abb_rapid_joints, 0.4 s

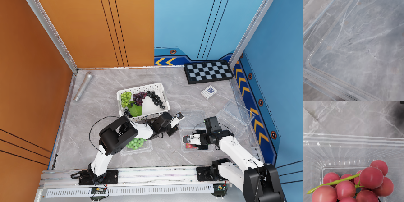R joints 10 60 23 -34 -27 -79, 170 -198 35, 18 49 -85, 98 1 21, 29. L joints -55 122 60 24 7 5, 283 -133 14, 35 -71 -61, -90 -44 0, 0. Camera -107 22 976, 50 0 -86, -3 -100 -1
T_ROB_R: MoveAbsJ [10.1,60.2,22.7,-34.3,-27.4,-78.9], vmax, fine, tool0;
T_ROB_R: g_MoveTo 29.1;
T_ROB_L: MoveAbsJ [-55.3,121.9,60.2,24.2,7.2,5.2], vmax, fine, tool0;
T_ROB_L: g_MoveTo 0.0;

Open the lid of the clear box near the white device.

T_ROB_R: MoveAbsJ [10.5,61.7,21.3,-32.6,-25.1,-78.8], vmax, fine, tool0;
T_ROB_R: g_MoveTo 23.7;
T_ROB_L: MoveAbsJ [-54.2,119.0,67.6,14.3,8.8,6.1], vmax, fine, tool0;
